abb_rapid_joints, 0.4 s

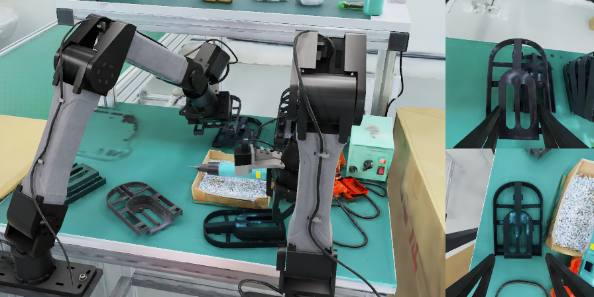R joints 4 89 55 -60 -20 -102, 230 -151 63, -10 35 -93, 97 26 -1, 83. L joints -24 123 90 -14 -12 -26, 528 34 76, 68 -7 -73, 4 -99 13, 59. Camera -602 -235 664, 84 19 -50, 22 -98 0
T_ROB_R: MoveAbsJ [3.9,89.1,54.9,-59.8,-20.1,-101.9], vmax, fine, tool0;
T_ROB_R: g_MoveTo 82.8;
T_ROB_L: MoveAbsJ [-24.4,123.3,90.0,-14.4,-12.3,-25.6], vmax, fine, tool0;
T_ROB_L: g_MoveTo 58.5;

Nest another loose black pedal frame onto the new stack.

T_ROB_R: g_MoveTo 83.7;
T_ROB_L: MoveAbsJ [-26.3,128.8,97.4,-16.0,-14.0,-27.0], vmax, fine, tool0;
T_ROB_L: g_MoveTo 45.3;
